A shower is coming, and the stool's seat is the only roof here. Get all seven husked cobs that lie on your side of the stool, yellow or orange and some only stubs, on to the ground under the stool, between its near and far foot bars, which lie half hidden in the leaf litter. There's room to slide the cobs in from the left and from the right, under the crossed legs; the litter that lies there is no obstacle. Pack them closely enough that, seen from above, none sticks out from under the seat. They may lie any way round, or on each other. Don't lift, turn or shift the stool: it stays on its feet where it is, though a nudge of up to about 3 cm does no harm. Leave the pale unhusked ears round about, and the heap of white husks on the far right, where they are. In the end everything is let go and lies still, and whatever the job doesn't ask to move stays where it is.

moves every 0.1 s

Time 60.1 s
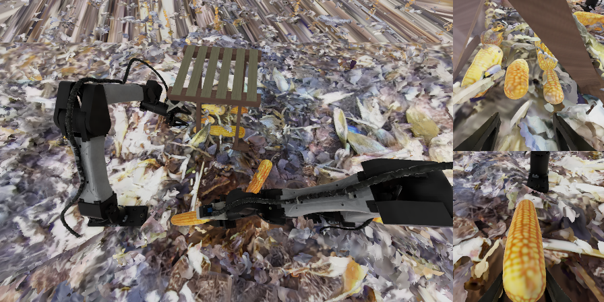C564 R479639259417554487486502599040 L453646363588547495494500400070

R531483527499503501490 L484477479506491512511
R532486525500502501490 L484484477505490512500
R532486524500501501490 L487491473503490513500
R532486524501501501490 L490493471503490513500
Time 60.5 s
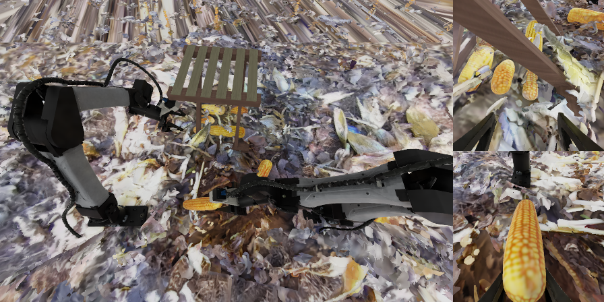C564 R488637269417555492493504600040 L449640353584554503501503400075

R532487523501501501490 L495495469503490513500
R532489522501501501490 L499496466503489513500
R533491521501500501490 L505498467503489513500
R533492521500500500490 L507500469503488513500
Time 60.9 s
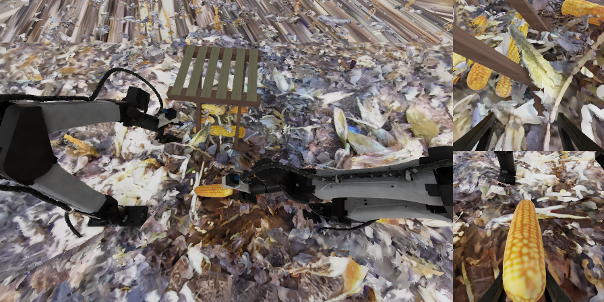C564 R497634279417556498500504600040 L450639338577563508507504400075

R533493520500500500490 L511500473503487513500
R533493519501500500490 L513501475503485512500
R534495518501500500490 L515500477503484511500
R534496517501500500490 L516499479502482510500
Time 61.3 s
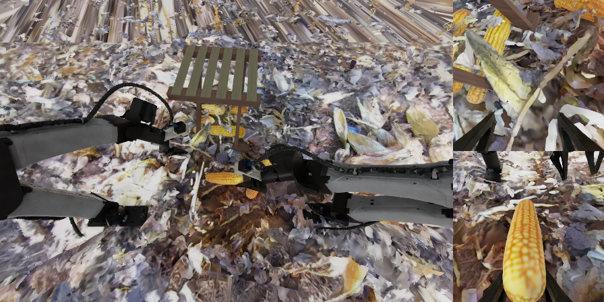C564 R507633289418556503507504600040 L457638324570570513512506401075

R534496517500501500490 L518498482502481508500
R534496516500500500490 L518497484502479507500
R533497515500500501490 L519497485502478505500
R533497515501500501490 L520496486502477504500
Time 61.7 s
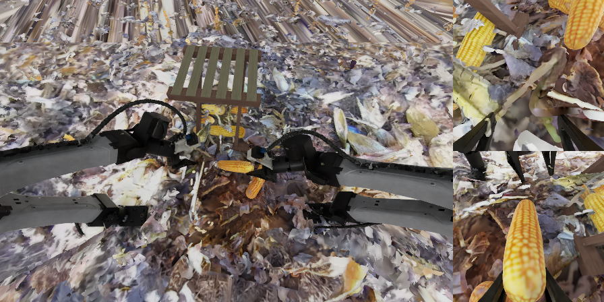C564 R517631299418557510515505599040 L466638312564575519521507402075

R532499513500500500490 L522496488503476502500
R532498513500500500490 L523496489504475501500
R531497514500500501490 L523496491504474499500
R529496515501500502490 L524495492505473497500
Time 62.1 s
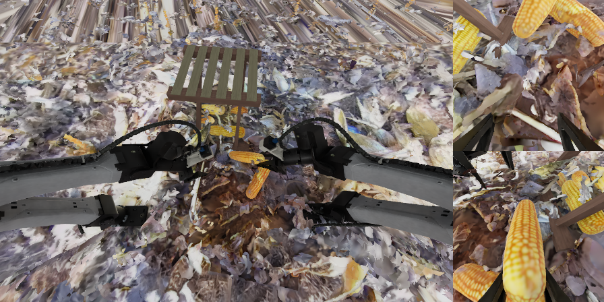C564 R527633308421559515523506597040 L476638302559576527533507406075

R527493516502500503490 L525495494505473495500
R524491517503499503490 L527496494505473495500
R522490519503499503490 L529495495506473493500
R520490522503499503490 L533490496507472491500
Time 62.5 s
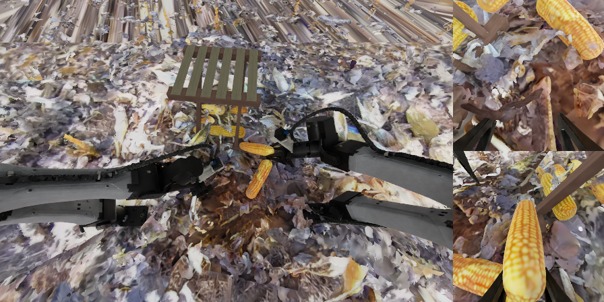C564 R537633317423560522531505595040 L484641292554577535546508412075

R519492523502499503490 L535486496508472489500
R518494524502499504490 L535486496509472488500
R514494526503499504490 L534487495509473487500
R511494527504499504490 L532488494510473486500
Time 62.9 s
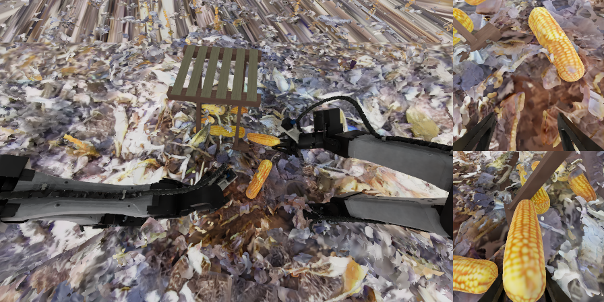C564 R544634327425560526537506593040 L496641284551572546560508421075

R505494530505499504490 L532489493511474486500
R501493533506499505490 L532488492511474485500
R498491523506498505490 L520488501510479488500
R494489522507497505490 L515489503510480489500
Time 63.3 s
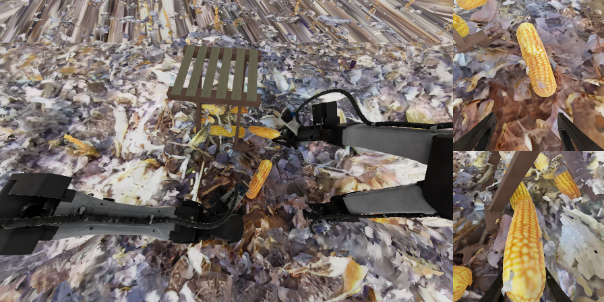C564 R546637336425560528540506592040 L507642276551565557572505430075

R491488521507497505490 L512491503510482491500
R490490523507497505490 L515492500510483491500
R491490516506497505490 L509494501509486494500
R492489513505497504490 L505494503509487495500
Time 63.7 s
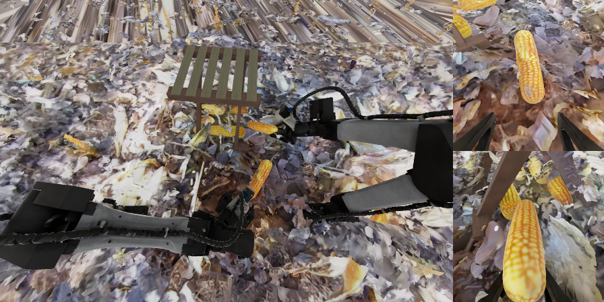C564 R545637343425559530539503592040 L513642273549559564578502438075

R492488512505497504490 L504493506509488495500
R491489512505497504490 L504494505509489495500
R491490510504497504490 L503495504509490496500
R491491507504497504490 L503495503509491497500
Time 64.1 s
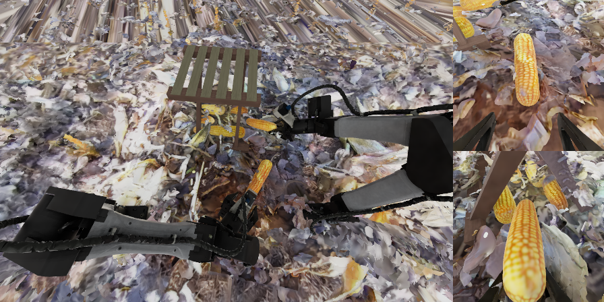C564 R544637346425558531539502592040 L515642272548556568581501442075

R491491507504497504490 L503494504509491497500
R491490507504498504490 L503494505509491497500
R491490507503498504490 L502494505509491497500
R493489505503498504490 L499494506508492498500
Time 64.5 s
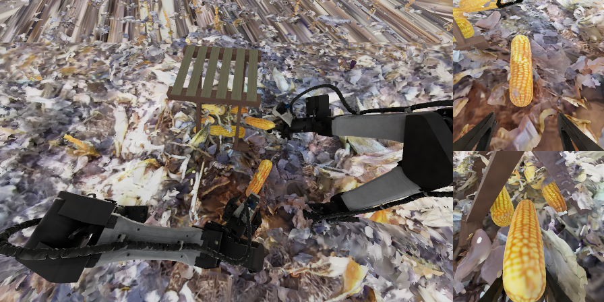C564 R543638348424557532539501592040 L518642270547554570583500445075

R494489504503498503490 L497494508508493498500
R495490502503497503490 L496494509508494499500
R495490501503497503490 L496494509508494499500
R495491500502497503490 L496495509507494499500
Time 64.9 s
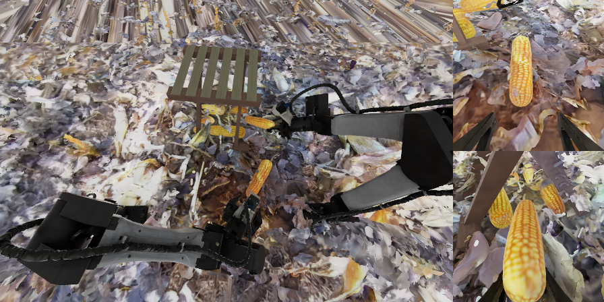C564 R542637349424557532539501592040 L518642270546553571584500446075

R496491499502497503490 L497495509507494499500
R496491500502498503490 L497495508506495500500
R496492499502498502490 L498495506505497500500
R497494499502498502490 L498495504504498500500
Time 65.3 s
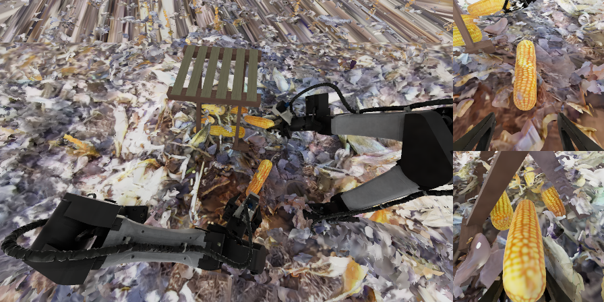C564 R542636349423555531538501592040 L517641272544550575586502449075

R498495499 L499497502
R499495500
R500497501
R500497501
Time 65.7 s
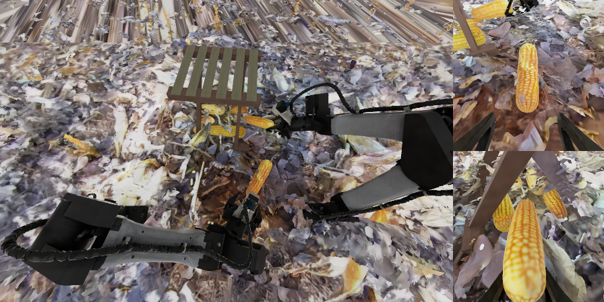C564 R541636349422554531537501593040 L517640272543548577586503450075

R500497501
R501498501
R501498501
hold
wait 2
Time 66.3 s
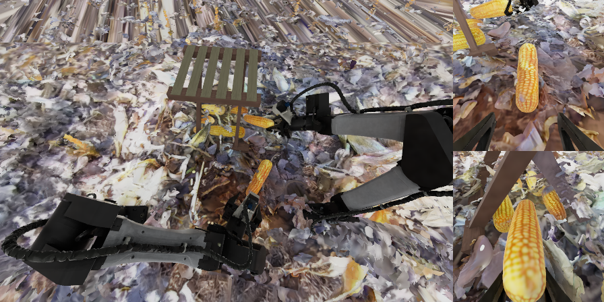C564 R541635349422554531537501593040 L517640272543548577586503450075

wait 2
R490507508500498500490 L504510508
R480513515500495501490 L509520515
R471520521500492502490 L513528520
R467530520498491502490 L514531524
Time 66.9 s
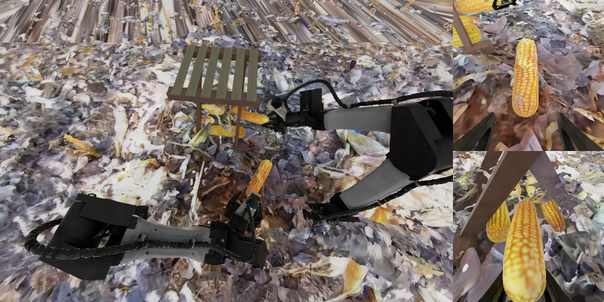C564 R535636355419552528532498595040 L519646275542548577586505450075

R467532517498491502490 L513525522
R466529517499490503490 L512519517498501497500
R465527516499490504490 L510511511498502497492
R465528515499490504490 L508508508498502497492
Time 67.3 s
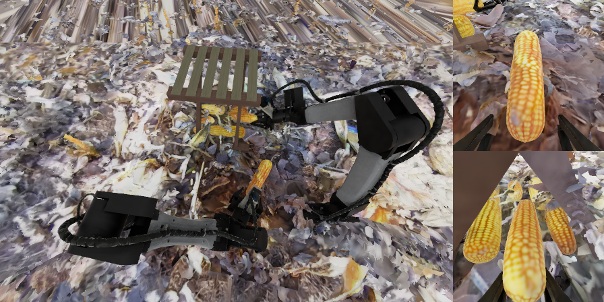C564 R524643362415549521523498597040 L522652280542548577586505450070

R466529509498490504490 L505504506499501497460
R467529504498490504490 L503503504499501498460
R472526500497492503490 L501503504499500499460
R477523497497493503490 L500503503498500499460
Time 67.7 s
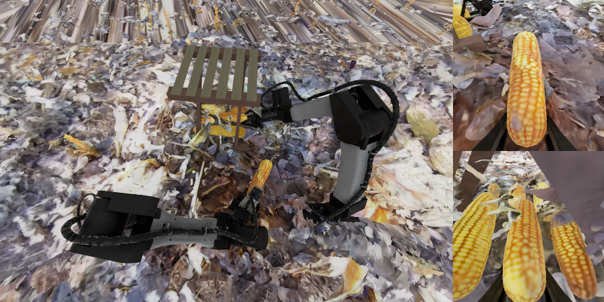C564 R514647366412545514514497599040 L523653281543548577586504449041

R485520495496496502490 L500503503498500499460
R490518495496498501490 L500503503498500499460
R495518495495499500514 L498488503497503500490
R496517495495499499514 L495474503495506501490
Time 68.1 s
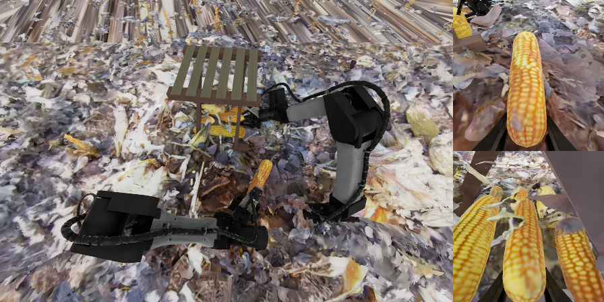C564 R511648366410543512511496599046 L522652281544549576586504448041

R497518495495500499512 L495473502495506502490
R498519495495500498500 L487466507494509503490
R498521493494500498500 L481461510494512503490
R511516491493501497500 L473457515494513503490
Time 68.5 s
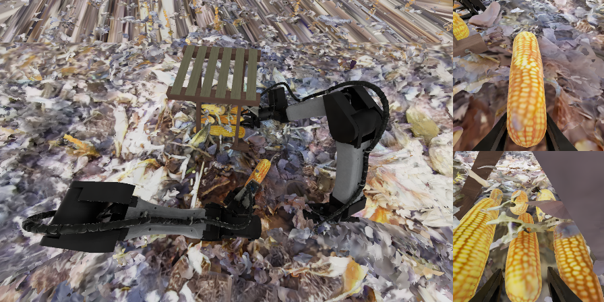C564 R511647366410541511510495599052 L517648283546558567580505440041

R525511489493501497500 L472455519495513502490
R535505486494503496500 L473457519496513500490
R541498483494504495500 L472461516496514500490
R541483484496507495540 L472465515497515500490
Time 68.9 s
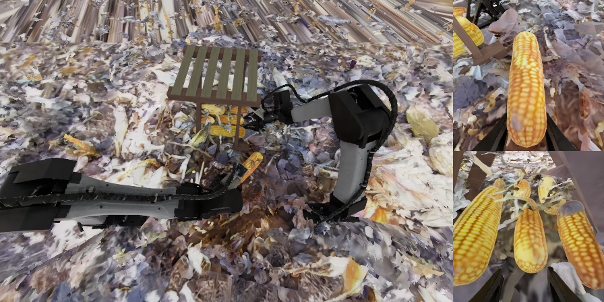C564 R519649363411545511513500599062 L505640291550565558573504432041

R535473484498507495540 L472466515497515500490
R531472480498509494521 L471467515498515499490
R529477479497511493500 L471468515498515499490
R528483479495513491500 L470470514499515498490
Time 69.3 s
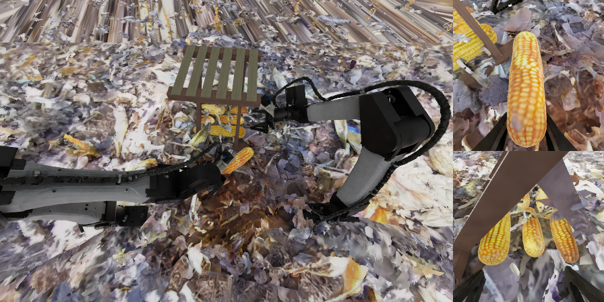C564 R526637358413546518518497598092 L493635298553570548565503424041

R526485482494515491500 L471471513499515498490
R521494488494512492500 L470473512500515497490
R516504492494509493500 L470473512500515497490
R513512495493507494500 L469474511500516496490
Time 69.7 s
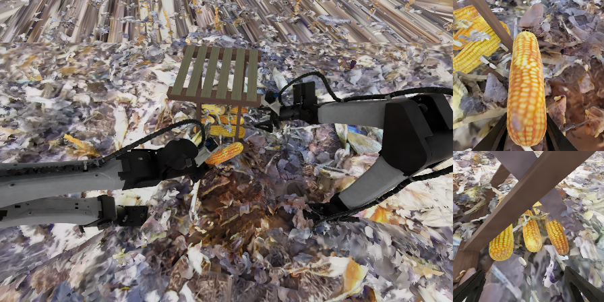C564 R529630356416548524525495597092 L481631304555573541558502418041

R512515494493506495500 L470474510501516496490
R511513494494505496500 L469475508501517496490
R510512494494504496500 L470476507501517496490
R509508496496504497500 L470477506501517495490
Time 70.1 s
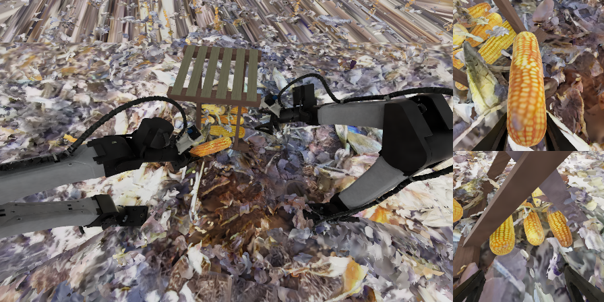C564 R530634355418552524528499596092 L467628311557575534551500414041

R506503499498503498500 L470478505502517495490
R503500500 L471477505503517494490
R501498500 L472475505503518493490
L474473506504517492490
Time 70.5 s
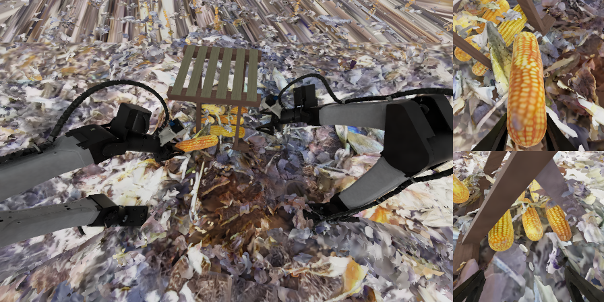C564 R531634355419554525530500595092 L453628316558577527545497411041

L475469507505517490490
L476470508506517490490
L476474508505517490490
L476478508504517490490
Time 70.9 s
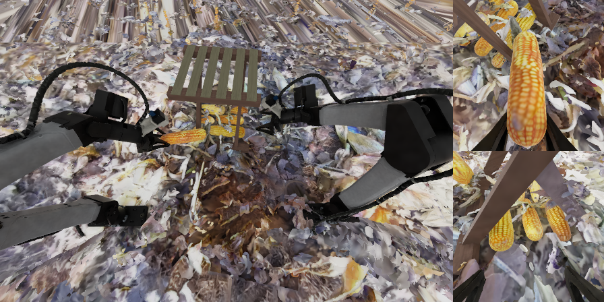C564 R531634355419554525530500595092 L440625323562575524540497408041

L477480507504517489490
L477480509504516488490
L478481510504515488490
L481483513505514487490
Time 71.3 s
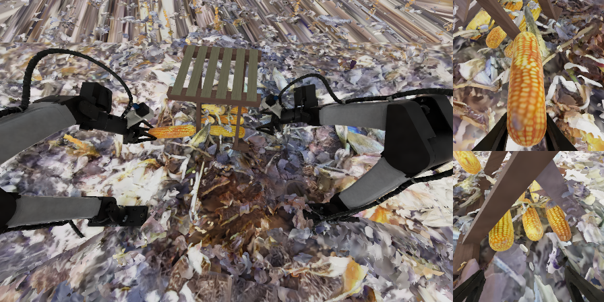C564 R531634355419554525530500595092 L427626330566573519532495406041

L483485514505514486490
L487488517505513486490
L490491520504512485490
L495494524504511485490
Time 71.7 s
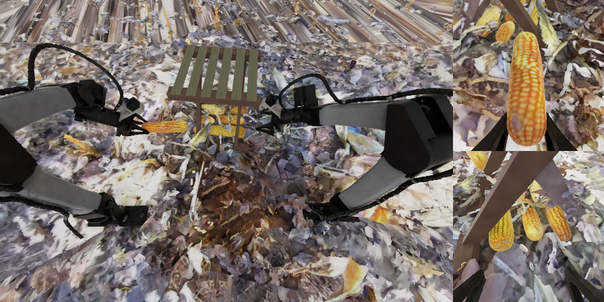C564 R531634355419554525530500595092 L418630339570570514523496403041

L499496526504510485490
L506497527504509485490
L512497528504509485490
L514490517502506487490
